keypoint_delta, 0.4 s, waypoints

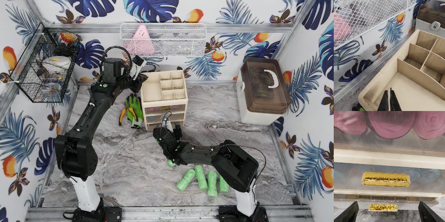R 8 844 482, -6 42 90, 99 -10 12, 81. L -93 649 616, 63 44 64, 69 4 -72, 5. Camera 944, 1 83 56, 100 -1 0

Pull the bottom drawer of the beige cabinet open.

R504544461489490501499504501 L499518500500515488493517494
